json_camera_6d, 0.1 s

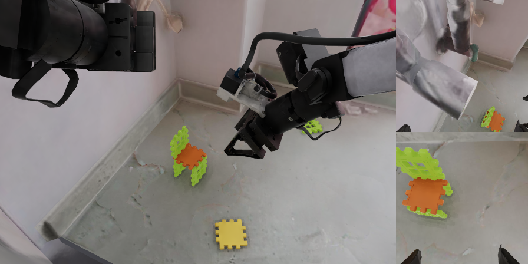R 74 12 560, -64 37 68, 40 -60 70, 69. L -113 -112 374, 6 -20 98, 100 3 -5, 92. Camera 494, -2 -71 -70
{"right": {"position": [0.074, 0.012, 0.560], "rotation": [-0.660, -0.713, -0.236, 0.395, -0.597, 0.698], "gripper": 0.069}, "left": {"position": [-0.113, -0.112, 0.374], "rotation": [0.024, -0.980, -0.198, 0.998, 0.035, -0.050], "gripper": 0.092}}

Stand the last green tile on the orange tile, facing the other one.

{"right": {"position": [0.101, -0.008, 0.577], "rotation": [-0.801, -0.542, -0.254, 0.248, -0.686, 0.684], "gripper": 0.070}, "left": {"position": [-0.113, -0.112, 0.374], "rotation": [0.024, -0.980, -0.199, 0.998, 0.035, -0.051], "gripper": 0.092}}
